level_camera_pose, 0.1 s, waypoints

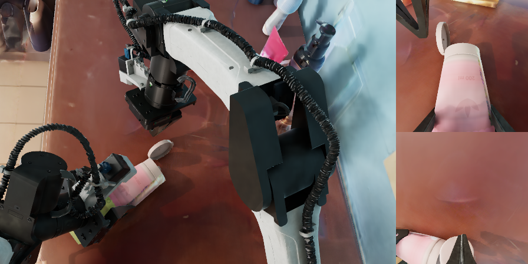R 19 662 373, -8 98 -16, 80 16 57, 0. L -32 683 253, 66 57 49, 60 -1 -80, 54. Camera 699, 13 86 49, 99 -15 0
R505665343492598484580516557000 L492671313566557549560499420054

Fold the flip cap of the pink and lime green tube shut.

R509666338492598482581517557000 L492671313565558549560500420044
